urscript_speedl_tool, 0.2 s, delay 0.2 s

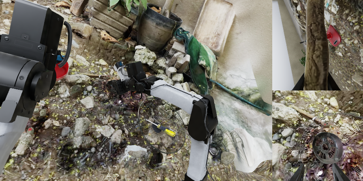R 121 609 588, -34 75 57, 77 -13 62, 52. L -221 292 270, -74 44 51, 23 87 -43, 34. Camera 725, 25 70 67, 94 -34 0

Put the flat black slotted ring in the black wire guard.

speedl(in_tool([-0.004, -0.028, 0.038, -0.06, -0.12, -0.02]), a=5) # right
rq_move(119) # right
speedl(in_tool([0.023, 0.014, -0.012, -0.09, 0.01, -0.18]), a=5) # left
rq_move(255) # left
